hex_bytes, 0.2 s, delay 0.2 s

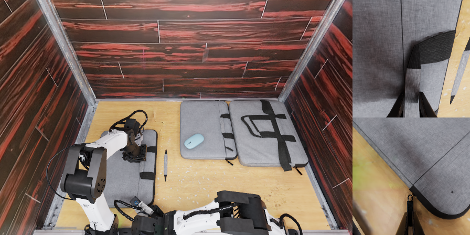R -138 888 209, -49 74 46, 66 -3 75, 8. L -169 860 443, 22 97 8, 98 -22 2, 18. Camera 905, -1 78 63, 100 1 0

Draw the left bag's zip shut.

7F28067F57FF8077F4FFF8037FA802814801807FFF
